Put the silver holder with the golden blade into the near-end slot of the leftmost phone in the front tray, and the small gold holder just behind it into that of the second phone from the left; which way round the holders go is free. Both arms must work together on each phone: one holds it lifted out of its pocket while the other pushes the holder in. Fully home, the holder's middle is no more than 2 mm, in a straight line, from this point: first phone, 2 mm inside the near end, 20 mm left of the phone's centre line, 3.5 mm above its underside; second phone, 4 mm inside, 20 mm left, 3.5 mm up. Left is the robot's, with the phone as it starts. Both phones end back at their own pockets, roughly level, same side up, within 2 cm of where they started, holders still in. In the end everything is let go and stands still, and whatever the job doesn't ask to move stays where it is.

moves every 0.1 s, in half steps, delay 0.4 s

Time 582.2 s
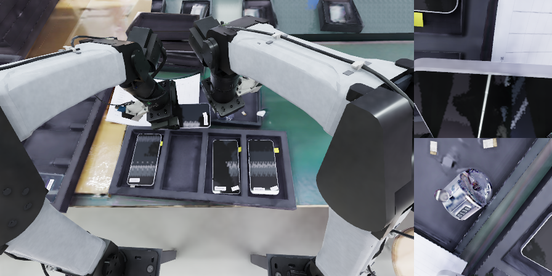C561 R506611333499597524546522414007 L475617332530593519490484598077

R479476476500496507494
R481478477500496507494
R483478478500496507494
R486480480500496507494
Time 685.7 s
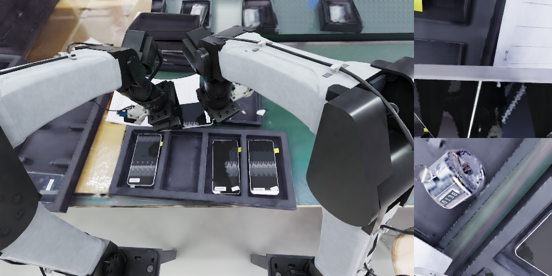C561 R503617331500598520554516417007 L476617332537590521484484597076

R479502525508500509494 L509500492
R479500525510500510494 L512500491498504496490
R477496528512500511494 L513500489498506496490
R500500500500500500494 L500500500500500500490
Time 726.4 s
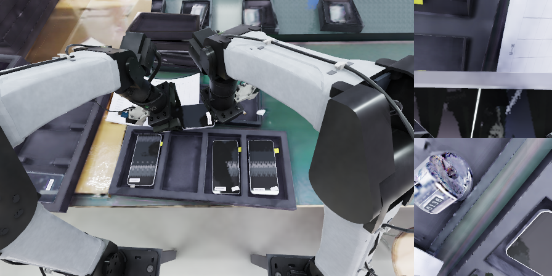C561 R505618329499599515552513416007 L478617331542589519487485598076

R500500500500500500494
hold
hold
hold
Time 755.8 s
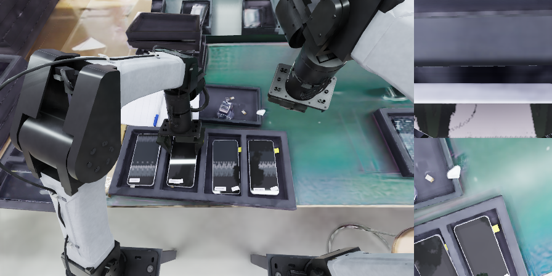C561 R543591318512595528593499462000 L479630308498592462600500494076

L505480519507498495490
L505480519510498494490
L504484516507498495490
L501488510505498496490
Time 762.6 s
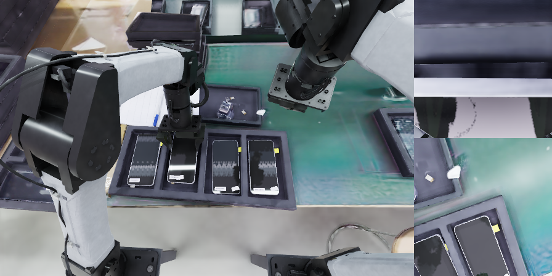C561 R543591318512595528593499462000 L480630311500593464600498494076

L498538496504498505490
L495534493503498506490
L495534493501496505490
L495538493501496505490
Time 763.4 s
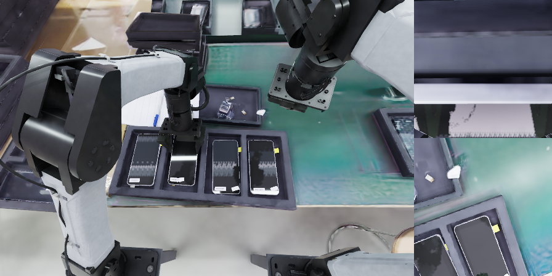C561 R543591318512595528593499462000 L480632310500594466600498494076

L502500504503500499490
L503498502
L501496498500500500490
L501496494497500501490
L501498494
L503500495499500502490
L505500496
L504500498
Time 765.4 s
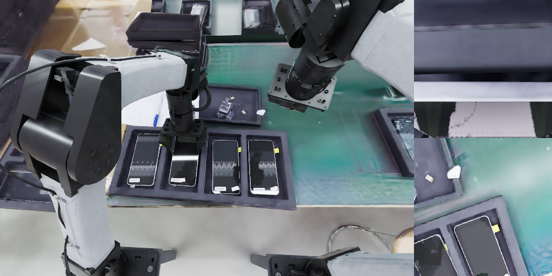C561 R543591318512595528593499462000 L481632310499594467600498493076

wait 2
L501502505
L500502504502500501506
L499502502
L498506503
L497508501499498502500
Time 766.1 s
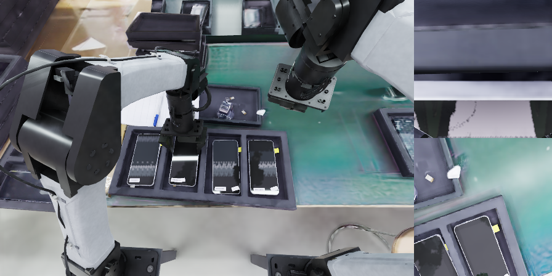C561 R543591318512595528593499462000 L481632310499594467600498493076

L495512497
L495516497495498504500
L495520497494498503500
L495524497494498503500
L496526500494498503500
L495528497493498505500
L495530497493498505500
L495532497493498505500
L495532497493498505500
L495532497493498505500
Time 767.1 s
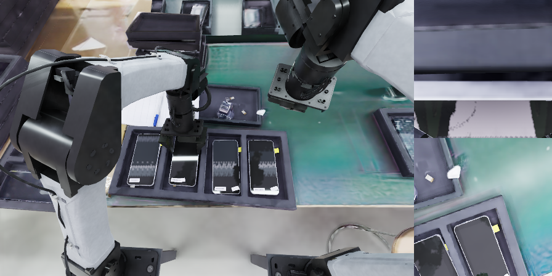C561 R543591318512595528593499462000 L481632310499594467600498493076

L495532497493498505500
L495532497494498503500
L495532497494498503500
L495532497494498503500
L495532497494498503500
L495532497494498503500
L496514500498496503500
L498494503502496501500
L497494498499496502500
L494496494498496503500
L493498496498496503500
L492498493495496504500
L492500493495496504500
L493500496496496502500
L496502500
L496502500
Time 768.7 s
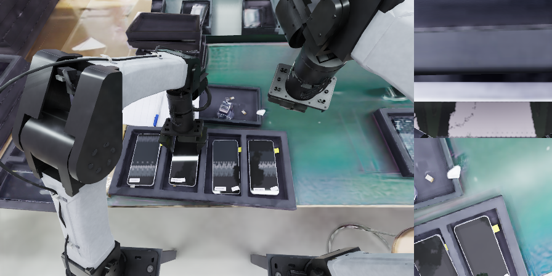C561 R543591318512595528593499462000 L481632309499594466600499493076

L497502498
L497502498
hold
hold
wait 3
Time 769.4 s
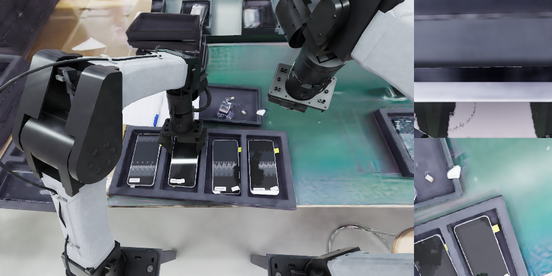C561 R543591318512595528593499462000 L480632309498594465600499493076

L498502496496500502500
L495504493
L497508494496500502500
L497510494
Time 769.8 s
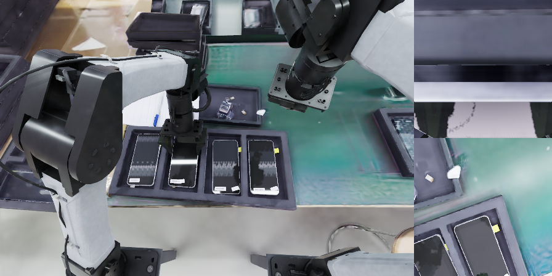C561 R543591318512595528593499462000 L480632309498594465600500494076

L496514495495500504500
L496518495494500503500
L496520495494500503500
L498518499
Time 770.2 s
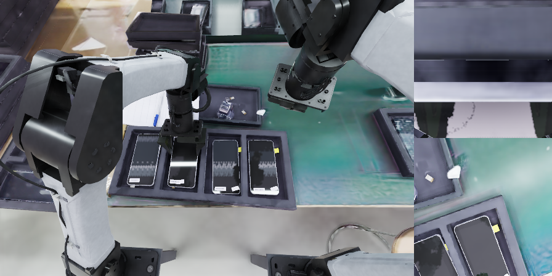C561 R543591318512595528593499462000 L480632308498593464600500494076

L498516499
L497518501
L499520502
L499522502
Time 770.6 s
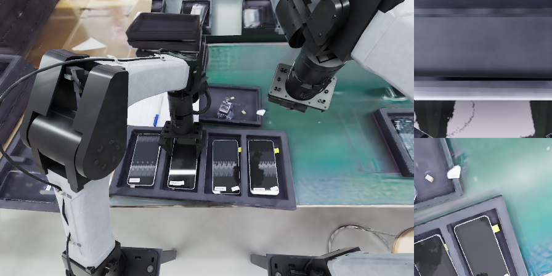C561 R543591318512595528593499462000 L480634308497592461600501494076

L497518501
L498514499
L497514498
L498514499
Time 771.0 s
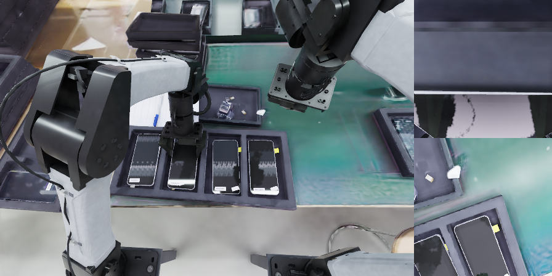C561 R543591318512595528593499462000 L480635308497592461600501494076

L497514498
L497514498
L497510498
L497510498
L498508496
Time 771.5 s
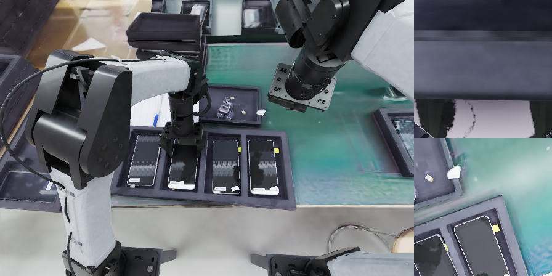C561 R543591318512595528593499462000 L480635308496592461600501494076

L498508496
L498508496
L500504500500500500514
L502502504503500499509
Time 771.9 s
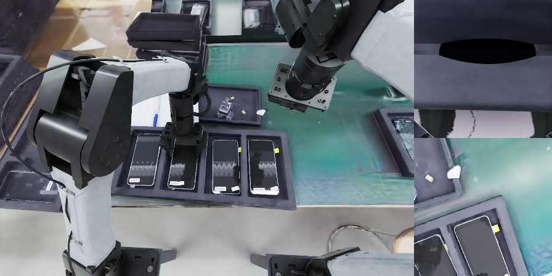C561 R543591318512595528593499462000 L480635308496592461600502494076

L505494503504500498505
L507486504
L507474504507500495500
L506462506510500494500
L507450504511500493500
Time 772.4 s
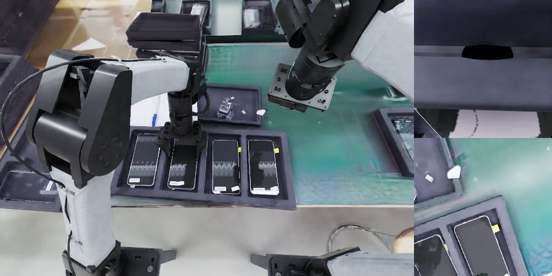C561 R543591318512595528593499462000 L479635308496592461600502495084

L507436504514500492500
L498416499523500492500
L492400491527500493500
L478398478535500495500
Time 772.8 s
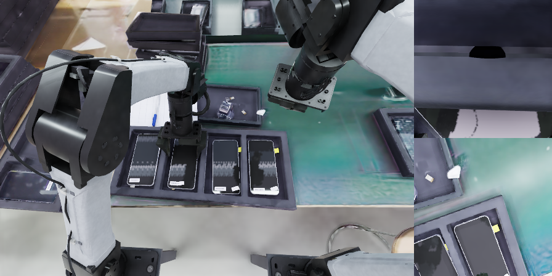C561 R543591318512595528593499462000 L479635308496592461600502495084

L469404473539500497500
L461414468541498501500
L457420470543498502500
L454424468545498503500
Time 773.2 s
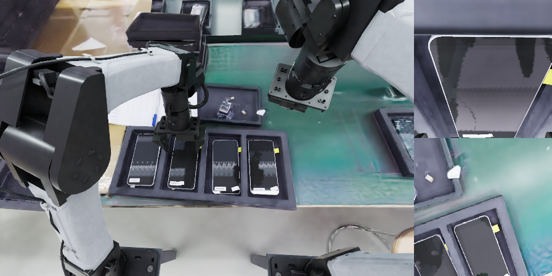C561 R543591318512595528593499462000 L478624308500596472600498495084

L452426467545500503500
L451428465545500503500
L450430466546498504500
L465450477532500505500
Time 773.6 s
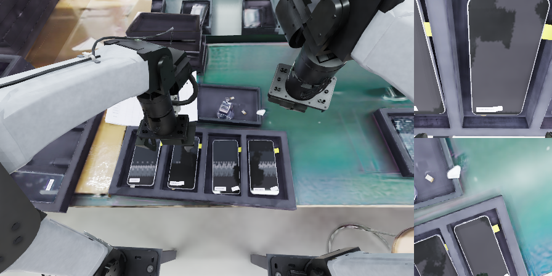C561 R543591318512595528593499462000 L473613303502600493600497495084

L478470487519500504500
L488490493507500504500
L491494492
L492492493
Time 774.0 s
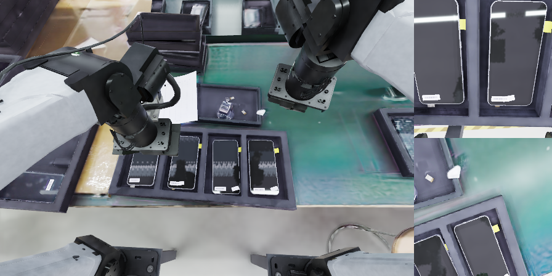C561 R543591318512595528593499462000 L467603299503599516600497495084

L492490493
L494490494
L498492496
L499496495
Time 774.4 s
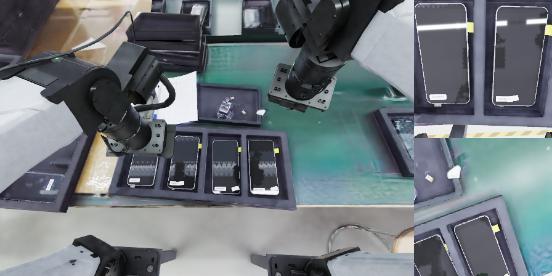C561 R543591318512595528593499462000 L466603298502599517600499495084

L500500496
hold
hold
hold
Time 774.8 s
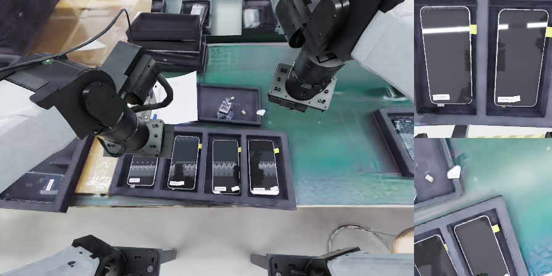C561 R543591318512595528593499462000 L465601298502598520600499495084

hold
hold
hold
hold
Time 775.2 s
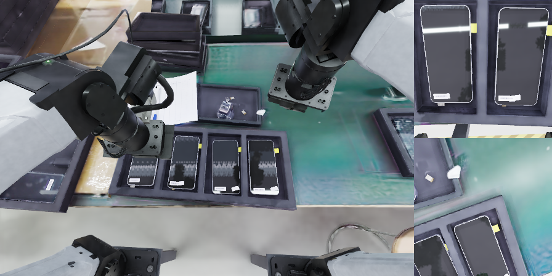C561 R543591318512595528593499462000 L465601298501598519600499495084

hold
hold
hold
hold
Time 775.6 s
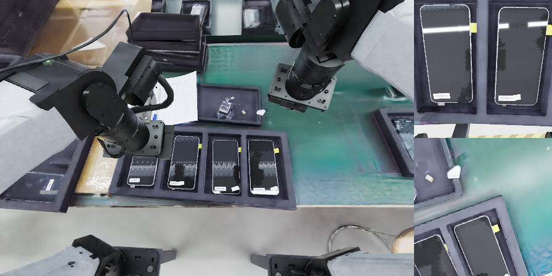C561 R543591318512595528593499462000 L465601298501598519600500495084

hold
hold
hold
hold
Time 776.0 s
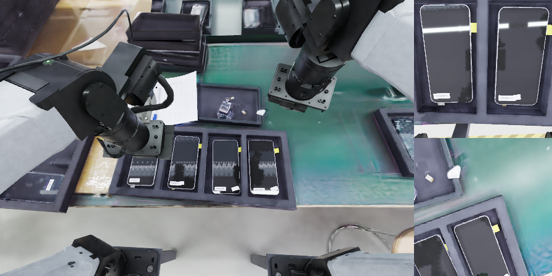C561 R543591318512595528593499462000 L465601298501598519600500495084

done
